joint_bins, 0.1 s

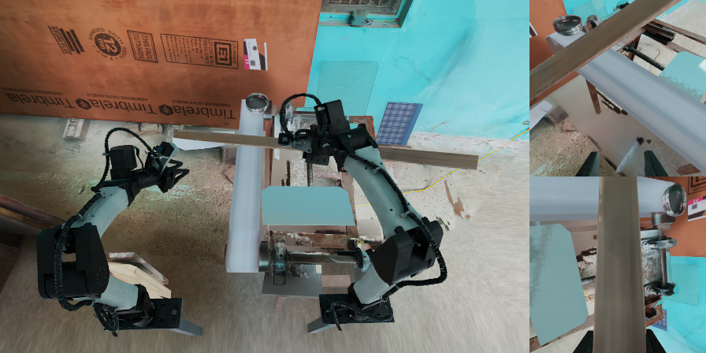R joints 18 95 95 -53 -2 -67, 412 -173 1114, 57 21 -80, 82 -15 55, 34. L joints 4 90 54 -6 47 33, 399 213 1023, 55 -70 -46, -78 -62 2, 34. Camera -104 -21 1804, 51 -3 -86, -3 -100 2

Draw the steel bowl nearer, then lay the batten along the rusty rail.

126 129 134 126 135 122 0 126 132 125 144 121 118 93
